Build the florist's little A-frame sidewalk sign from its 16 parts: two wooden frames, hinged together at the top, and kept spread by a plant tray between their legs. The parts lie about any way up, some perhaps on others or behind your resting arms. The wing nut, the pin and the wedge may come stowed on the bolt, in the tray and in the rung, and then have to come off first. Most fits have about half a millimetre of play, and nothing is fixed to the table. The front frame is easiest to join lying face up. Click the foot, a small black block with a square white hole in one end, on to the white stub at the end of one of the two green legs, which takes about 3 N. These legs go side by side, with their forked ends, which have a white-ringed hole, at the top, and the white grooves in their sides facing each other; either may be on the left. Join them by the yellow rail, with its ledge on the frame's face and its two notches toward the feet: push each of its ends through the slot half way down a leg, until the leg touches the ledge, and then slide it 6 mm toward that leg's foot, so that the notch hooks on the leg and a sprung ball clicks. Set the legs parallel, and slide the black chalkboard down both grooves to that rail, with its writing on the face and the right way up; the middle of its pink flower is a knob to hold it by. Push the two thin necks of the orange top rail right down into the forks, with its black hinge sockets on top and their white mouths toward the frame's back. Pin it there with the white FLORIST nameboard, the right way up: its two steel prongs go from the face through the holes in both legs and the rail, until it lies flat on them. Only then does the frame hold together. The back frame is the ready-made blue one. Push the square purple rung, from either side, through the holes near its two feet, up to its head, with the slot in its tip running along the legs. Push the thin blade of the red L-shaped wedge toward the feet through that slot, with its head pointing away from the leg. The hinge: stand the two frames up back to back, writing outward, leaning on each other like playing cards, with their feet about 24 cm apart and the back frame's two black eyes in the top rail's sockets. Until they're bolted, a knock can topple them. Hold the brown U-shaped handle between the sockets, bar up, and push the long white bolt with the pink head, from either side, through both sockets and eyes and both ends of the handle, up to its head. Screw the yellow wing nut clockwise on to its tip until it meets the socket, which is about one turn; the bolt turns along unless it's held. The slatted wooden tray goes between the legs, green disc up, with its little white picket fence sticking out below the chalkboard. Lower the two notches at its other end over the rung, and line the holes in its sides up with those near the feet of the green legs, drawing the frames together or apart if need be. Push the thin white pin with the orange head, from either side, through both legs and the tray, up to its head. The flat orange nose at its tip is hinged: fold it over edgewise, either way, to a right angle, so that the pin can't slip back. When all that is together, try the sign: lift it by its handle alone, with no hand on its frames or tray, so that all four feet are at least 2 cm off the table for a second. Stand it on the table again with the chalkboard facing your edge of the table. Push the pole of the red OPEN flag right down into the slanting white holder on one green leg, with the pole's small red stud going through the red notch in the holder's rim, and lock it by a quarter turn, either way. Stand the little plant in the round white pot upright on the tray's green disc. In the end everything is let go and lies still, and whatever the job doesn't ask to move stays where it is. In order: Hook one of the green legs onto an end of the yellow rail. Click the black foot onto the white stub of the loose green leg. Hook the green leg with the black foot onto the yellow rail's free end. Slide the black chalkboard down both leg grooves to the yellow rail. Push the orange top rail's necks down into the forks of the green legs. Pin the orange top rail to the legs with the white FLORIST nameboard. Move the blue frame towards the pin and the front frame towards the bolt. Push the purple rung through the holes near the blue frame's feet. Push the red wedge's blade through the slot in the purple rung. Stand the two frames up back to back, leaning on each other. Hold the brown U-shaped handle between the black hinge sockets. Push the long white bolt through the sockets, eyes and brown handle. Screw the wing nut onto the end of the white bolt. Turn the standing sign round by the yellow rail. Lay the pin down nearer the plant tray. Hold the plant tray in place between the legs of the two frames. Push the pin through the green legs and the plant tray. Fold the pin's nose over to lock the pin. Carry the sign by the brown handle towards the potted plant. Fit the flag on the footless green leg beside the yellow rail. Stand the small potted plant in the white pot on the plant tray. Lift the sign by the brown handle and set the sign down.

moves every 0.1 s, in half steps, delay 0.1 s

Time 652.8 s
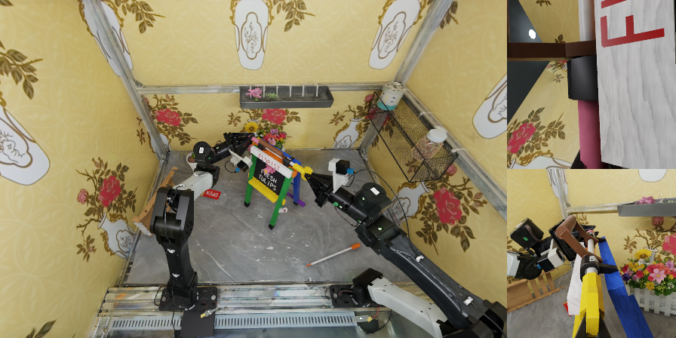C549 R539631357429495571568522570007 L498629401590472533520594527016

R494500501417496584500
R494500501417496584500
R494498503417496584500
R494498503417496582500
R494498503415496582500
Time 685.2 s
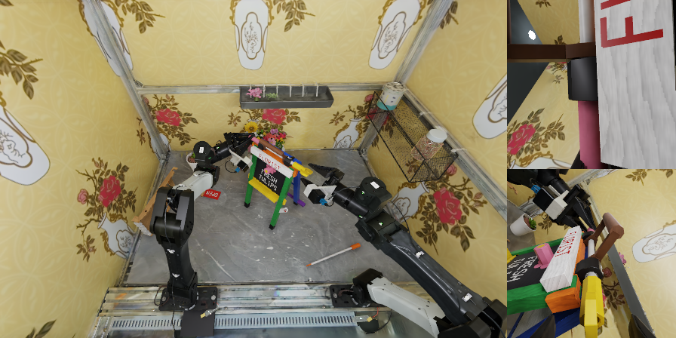C549 R539630358427499569532411533055 L498629401590472532519594527016

R500502500500500500494
R500502500500500500494
R500502500500500500494
R500502500500500500494
R500502500500500500494
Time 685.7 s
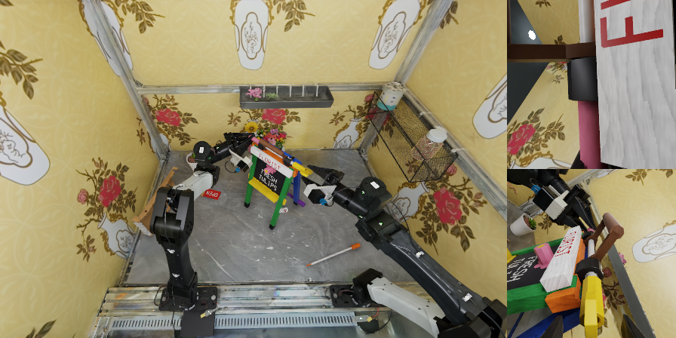C549 R539630358427499569532411533044 L498629401590472532519594527016

R500502500500500500494
R500502500500500500494
R500502500500500500494
R500502500500500500494
R500502500500500500494
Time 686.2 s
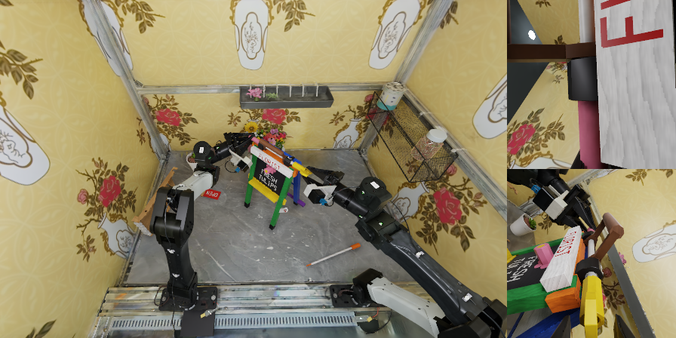C549 R539630358427499569532411533034 L498629401590472532519594527016

R500502500500500500494
R500502500500500500494
R500502500500500500494
R500502500500500500494
R500502500500500500494
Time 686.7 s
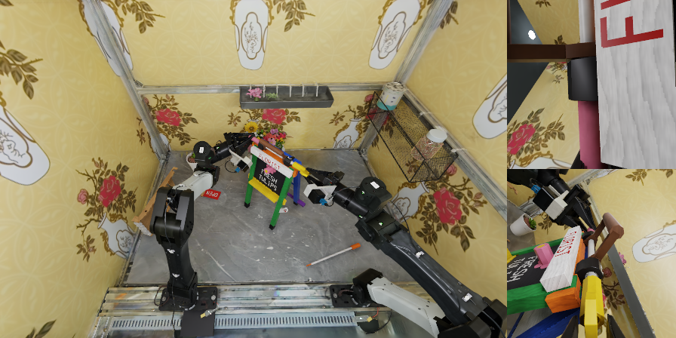C549 R539630358427499569532411533021 L498629401590472532519594527016

R500500500500500500494
R500500500500500500494
R500498500502500500494
R500498500502500500495
R500500500502500500495
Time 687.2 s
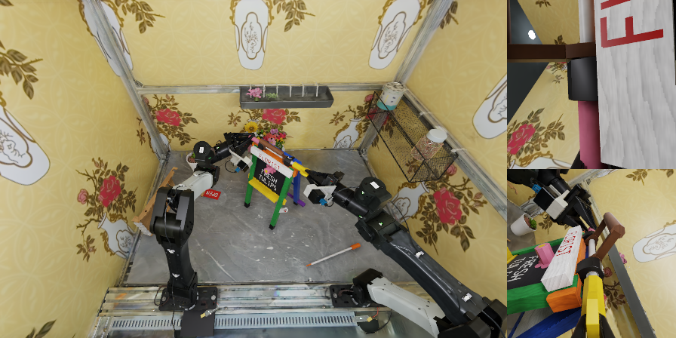C549 R539630358427500569531411533010 L498629401590472532519594527016

R500500500500500500495
R500500500500500498495
R500500500500500498495
R500500500500500498495
R500500500500500498507
hold
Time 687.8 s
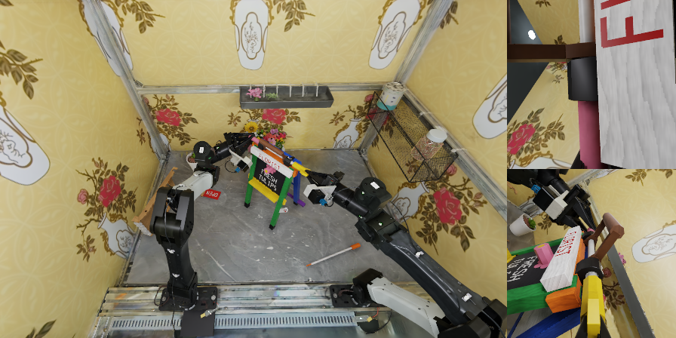C549 R539630358427499569532411532007 L498629401590472532519594527016

hold
hold
R498500502467498531500
R496500502433496562500
R496500504407494588500
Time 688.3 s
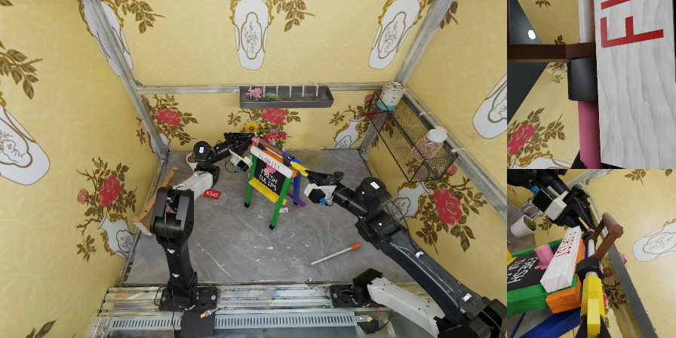C549 R539630358427499569536414537007 L498629401590472532519594527016

R494500505393494604500
R496500504385494610500
R496500504381494615500
R497500506380494615500
R497500506378494615500
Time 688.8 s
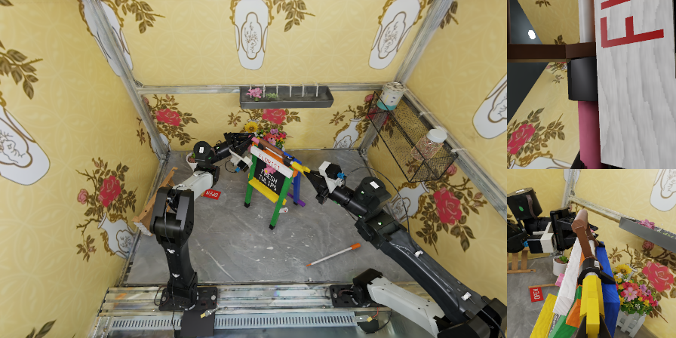C549 R539630359427498569568483572007 L498629401590472532519594527016

R497500506378494617500
R496500504378494617500
R496500504378494617500
R497500506380496615500
R497500506380496615500
